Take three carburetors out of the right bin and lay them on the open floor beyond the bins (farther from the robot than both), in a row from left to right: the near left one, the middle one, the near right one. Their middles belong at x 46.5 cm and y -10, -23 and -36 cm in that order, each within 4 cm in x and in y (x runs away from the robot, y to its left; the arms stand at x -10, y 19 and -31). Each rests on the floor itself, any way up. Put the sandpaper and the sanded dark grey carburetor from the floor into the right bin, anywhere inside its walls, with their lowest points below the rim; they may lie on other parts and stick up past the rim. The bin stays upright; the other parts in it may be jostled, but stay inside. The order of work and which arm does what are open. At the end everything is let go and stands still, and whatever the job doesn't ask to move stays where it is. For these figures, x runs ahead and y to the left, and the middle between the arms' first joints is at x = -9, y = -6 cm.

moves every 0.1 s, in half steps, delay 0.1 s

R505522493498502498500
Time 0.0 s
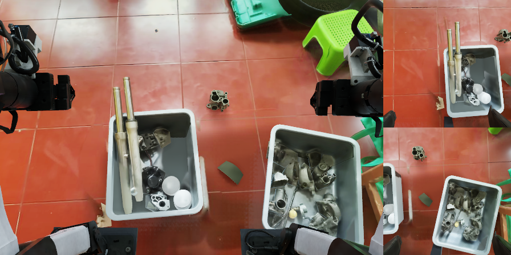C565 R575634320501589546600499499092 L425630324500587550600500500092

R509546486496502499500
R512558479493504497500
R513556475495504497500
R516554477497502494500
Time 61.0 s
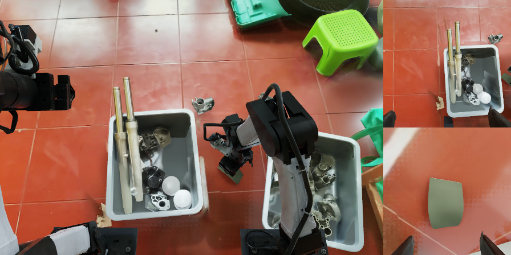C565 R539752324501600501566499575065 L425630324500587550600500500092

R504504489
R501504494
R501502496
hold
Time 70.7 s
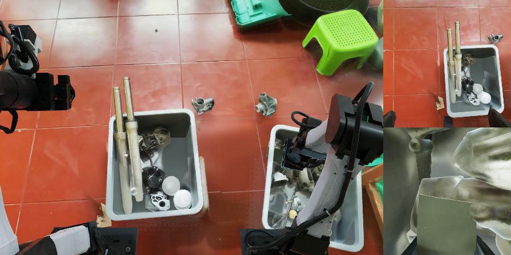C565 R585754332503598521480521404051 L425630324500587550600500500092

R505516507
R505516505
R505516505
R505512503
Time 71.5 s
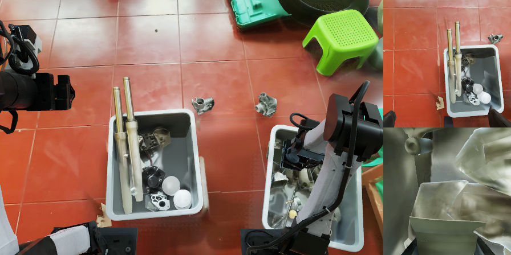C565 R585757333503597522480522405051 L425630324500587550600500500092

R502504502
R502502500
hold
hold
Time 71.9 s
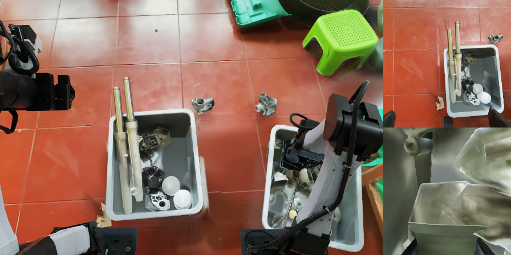C565 R585757333503597522480522405051 L425630324500587550600500500092

hold
R502500500500502498514
R502500500500502498514
R502498500500500498508
R502496502
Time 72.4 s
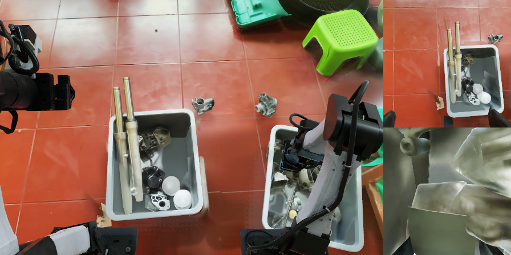C565 R585758332503598522479522405064 L425630324500587550600500500092

R502496502
R502496502
R504464497500494498500
R505432493500488498500
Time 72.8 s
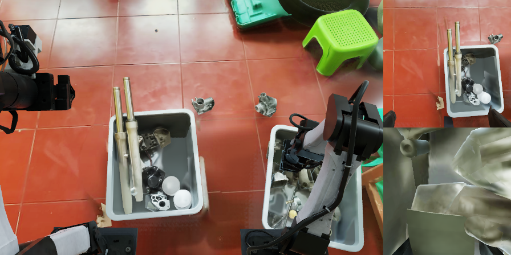C565 R585758332503598521479521405064 L425630324500587550600500500092

R510418490501472494500
R518418497504458491500
R516444489502448489500
R510464480500442490500
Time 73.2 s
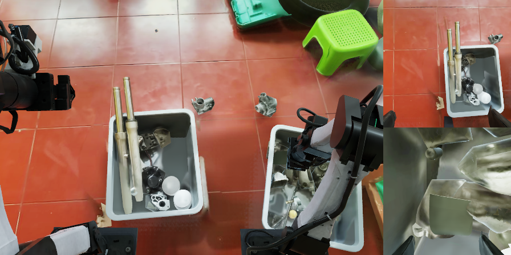C565 R588747330504598521493521402064 L425630324500587550600500500092

R508476480500438490500
R506480480498436492500
R507480482500436492500
R505480485500436492500
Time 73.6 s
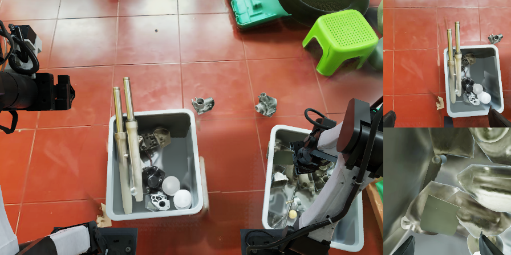C565 R591746326504598519517518403064 L425630324500587550600500500092

R505482485500436492496
R505484485502436491500
R505484485502436491500
R505484483500436492500
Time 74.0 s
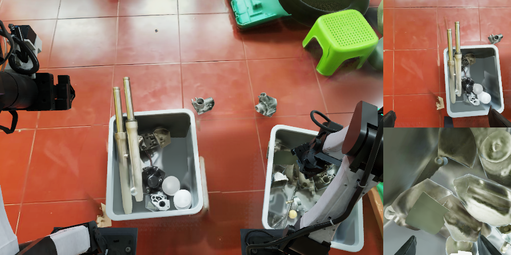C565 R594745321504598518547514413061 L425630324500587550600500500092

R506484487503436493500
R506484487503436493500
R505484485503434493500
R503484485503434493500
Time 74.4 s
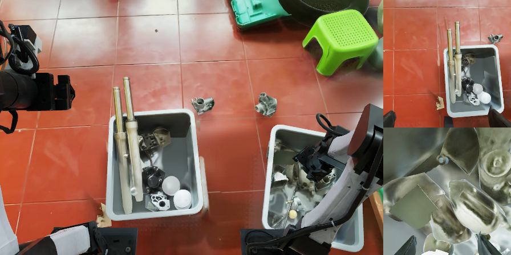C565 R598745318503598518570511430061 L425630324500587550600500500092

R504484487505434493495
R504484487505436493495
R503486485503436493500
R504486487505436493500
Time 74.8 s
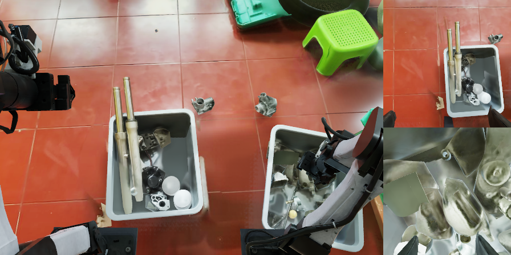C565 R600745315503598517586507449056 L425630324500587550600500500092

R506488487505434495500
R505490485505434495500
R505494485505436495500
R502498487505440495500
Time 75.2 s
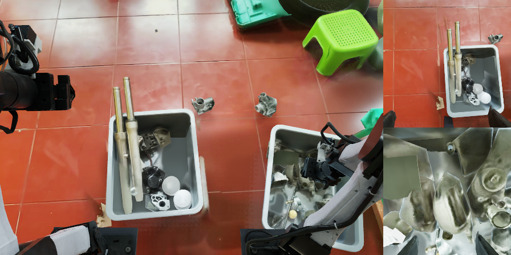C565 R604745312502598517597502475056 L425630324500587550600500500092

R496500489504450497500
R492504489504460501500
R490508490502468502500
R490512490503470504500
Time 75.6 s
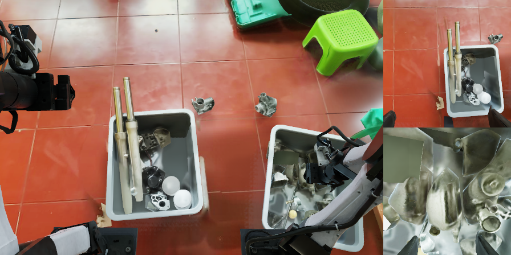C565 R606745311502598518600498498056 L425630324500587550600500500092

R488516488503472504500
R488514490503476504500
R487508494503482506500
R483506495503488507500
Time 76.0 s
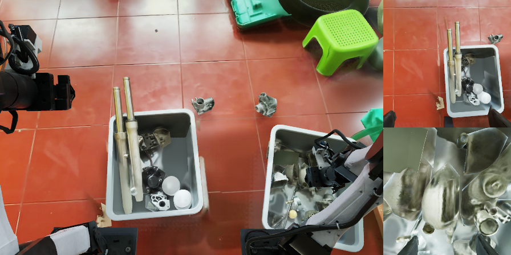C565 R607747309502598518600497508056 L425630324500587550600500500092

R483504497503492507500
R482504500503494507500
R482504500503494507500
R482504500503496507500
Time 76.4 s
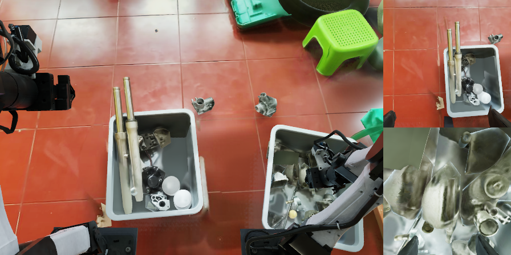C565 R607747309501598518599497510056 L425630324500587550600500500092

R484502499501496506500
R490502500
R494500501
hold
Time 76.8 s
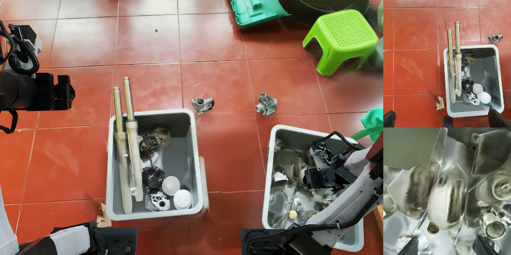C565 R606748309499598519599499511056 L425630324500587550600500500092

hold
hold
R500522500
R500540502
R500536502
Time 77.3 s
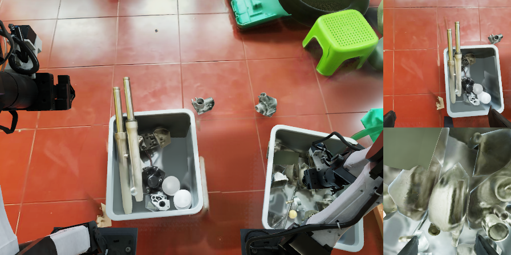C565 R605751308497598518599500511056 L425630324500587550600500500092

R508530511
R516526521505500495500
R516528521505498495500
R514524518
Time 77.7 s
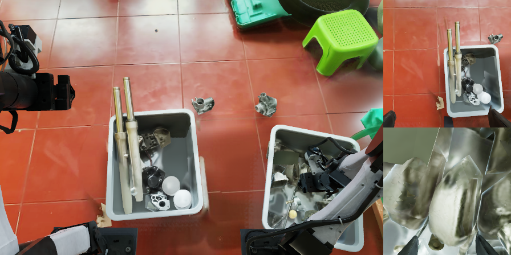C565 R604757307497598518599501511056 L425630324500587550600500500092

R514518520
R514514522
R514512522
R514512522
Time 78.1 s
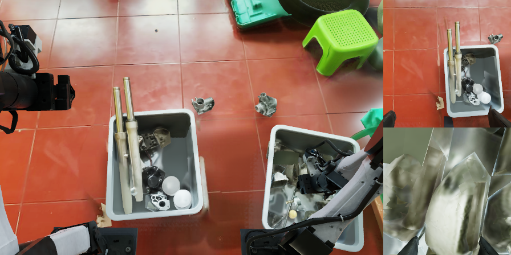C565 R604760308497598518599501512056 L425630324500587550600500500092

R512514522
R512510522
R512504520
R512498522
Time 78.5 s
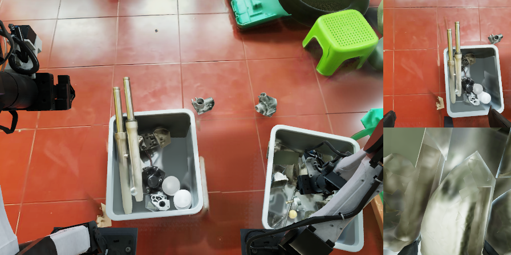C565 R604762308497598517599501512056 L425630324500587550600500500092

R512496522
R512496522
R512498520
R509498517
R504498509
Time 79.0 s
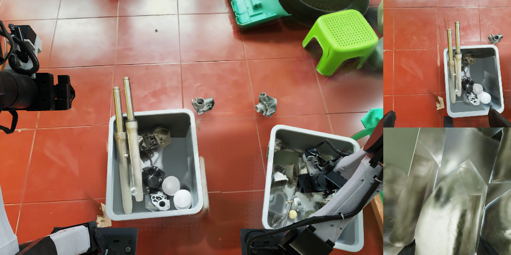C565 R606762310498598519599500512056 L425630324500587550600500500092

R501500504
hold
hold
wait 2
R500500500498502500460
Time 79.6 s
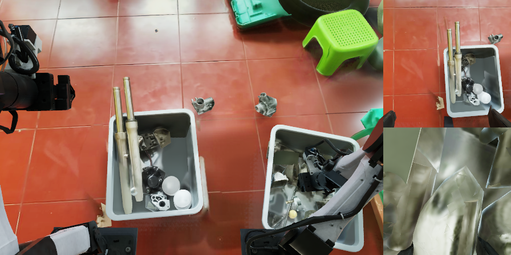C565 R606762310498598520599499512056 L425630324500587550600500500092

R500500500498502500460
R500500500500500500460
R500500500500500500460
R500500500498500500460
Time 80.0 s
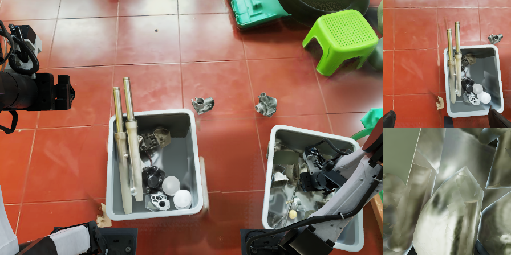C565 R606762310498598520599499512043 L425630324500587550600500500092

R501466494
R502432489
R501388496
R507354513509500494490
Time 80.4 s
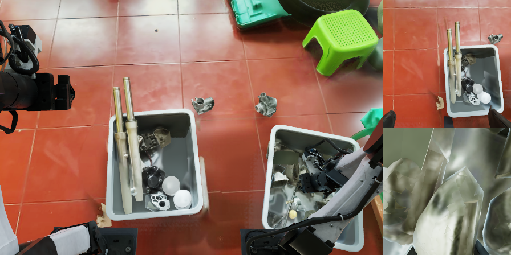C565 R603756307494599514599504512043 L425630324500587550600500500092

R493356548513500491490
R469370573511500492490
R447388584507502497490
R449390592509506496490
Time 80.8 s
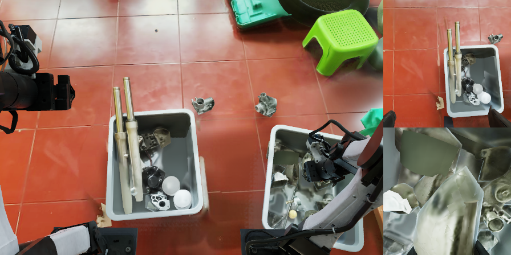C565 R597736314495599513599503516043 L425630324500587550600500500092

R459384604513510493490
R463378611515510493490
R463388605515510493490
R466400596513510495490
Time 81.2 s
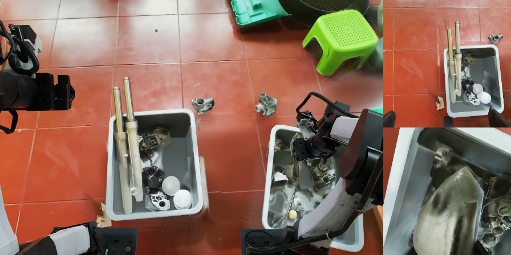C565 R588723327495599513599502517043 L425630324500587550600500500092

R468412586513510495490
R469420581513510495490
R467432580513508495490
R467440580511508496490
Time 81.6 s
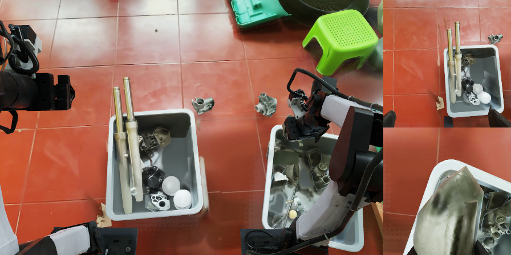C565 R579712340497599515599501515043 L425630324500587550600500500092

R462464579507506497490
R462484575506506499490
R463506570504506499490
R464518566504506499490
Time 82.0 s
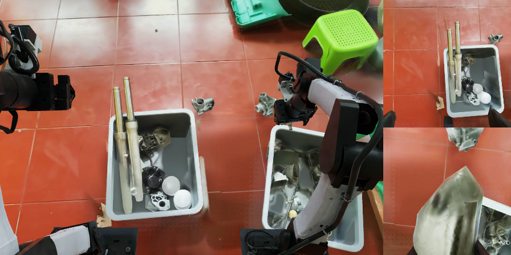C565 R573710350497599517599500515043 L425630324500587550600500500092

R468524563506506497490
R469528561506506497490
R475528562507506497490
R480526563510504498490
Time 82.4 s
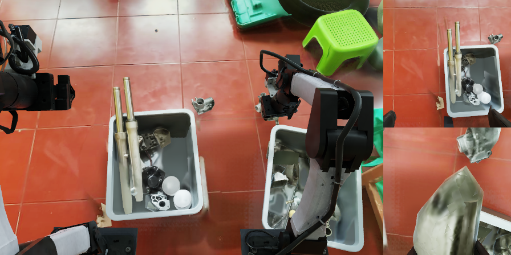C565 R565719359497599514599501514043 L425630324500587550600500500092

R481528559510504498490
R481528557508504498490
R478530555508504498490
R479532557510502498490
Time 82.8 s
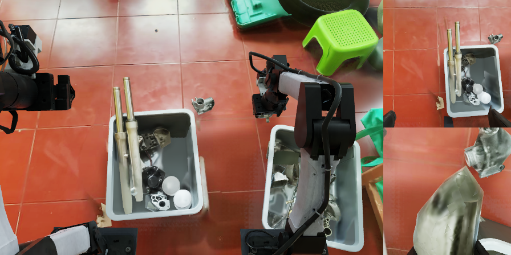C565 R561726364497599515599501514043 L425630324500587550600500500092

R481532557510502498490
R481532557508502498490
R481532557507504497490
R479532557510504498490
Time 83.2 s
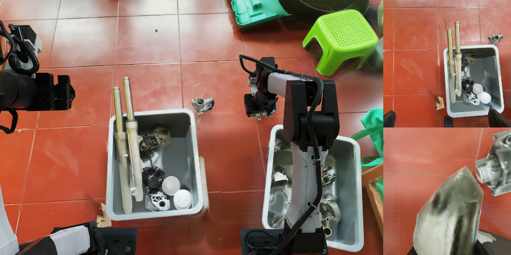C565 R556737371497599514599501514043 L425630324500587550600500500092

R478532555510502498490
R478532555508502498490
R481532557508502498490
R479530557508502498490
